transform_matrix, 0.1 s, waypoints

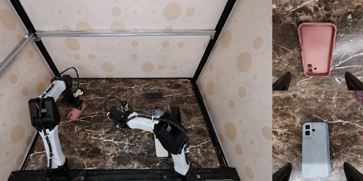R 321 -1 70, 57 -2 -82, 0 -100 2, 94. L 424 356 69, -2 1 -100, -38 -92 -1, 94. Camera -130 -54 900, 64 -2 -77, -1 -100 1
right matrix: 0.821 0.004 0.571 0.321 0.017 -1.000 -0.018 -0.001 0.571 0.025 -0.820 0.070; gripper: 0.094
left matrix: 0.923 -0.384 -0.017 0.424 -0.384 -0.923 0.014 0.356 -0.021 -0.006 -1.000 0.069; gripper: 0.094

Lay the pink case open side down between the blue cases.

right matrix: 0.819 -0.002 0.574 0.321 0.010 -1.000 -0.017 -0.001 0.574 0.020 -0.819 0.070
left matrix: 0.922 -0.386 -0.016 0.407 -0.386 -0.922 0.006 0.361 -0.017 0.001 -1.000 0.037; gripper: 0.095
